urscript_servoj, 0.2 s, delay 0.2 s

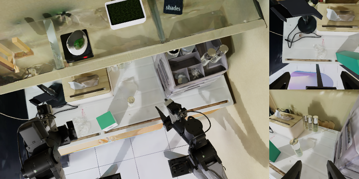R joints 12 37 31 -15 -10 -5, 271 -126 181, 86 38 -36, 40 -92 0, 45. L joints 13 77 98 -85 5 10, 271 268 260, 45 2 -89, 3 -100 0, 92. Camera 161 15 1096, 21 -5 -98, -24 -97 0
servoj([0.2046, 0.6512, 0.5429, -0.2567, -0.1822, -0.0827]) # right
rq_move(129) # right
servoj([0.2209, 1.3369, 1.7097, -1.4778, 0.0956, 0.1730]) # left
rq_move(0) # left

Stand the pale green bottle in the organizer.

servoj([0.4827, 0.8300, 0.4490, 0.0537, 0.1102, 0.0240]) # right
rq_move(126) # right
